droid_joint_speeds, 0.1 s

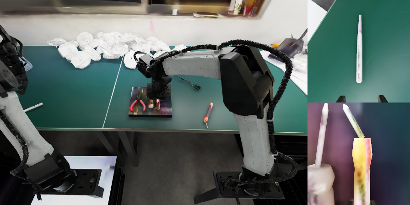R joints 45 124 98 -52 10 43, 346 -6 42, 26 1 -97, 1 -100 0, 14. L joints 33 128 120 -83 -20 -93, 326 593 119, -20 28 -94, 81 59 0, 32. Camera -88 3 547, 63 2 -78, 2 -100 -1

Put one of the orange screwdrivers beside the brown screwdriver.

[0.00, 0.02, 0.04, -0.04, 0.00, -0.02, 1.00, 0.00, 0.00, 0.00, 0.00, 0.00, 0.00, 0.67]
